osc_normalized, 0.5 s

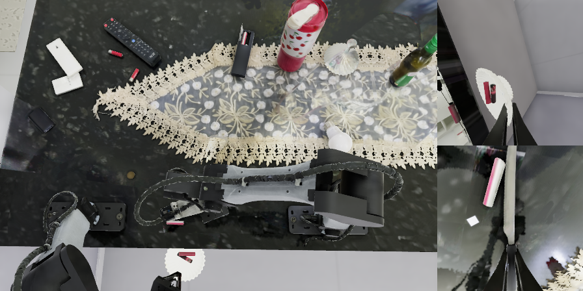R 37 3 18, -2 11 -99, 93 37 2, 12. L -147 75 -43, 55 -32 -77, -72 29 -63, 10. Camera -73 -24 886, 29 0 -96, 1 -100 1

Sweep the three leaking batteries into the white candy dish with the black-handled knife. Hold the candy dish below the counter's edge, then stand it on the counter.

[-0.162, -0.049, 0.001, -0.004, -0.004, -0.001, 1.00, 0.000, 0.000, 0.000, 0.000, 0.000, 0.000, 1.00]
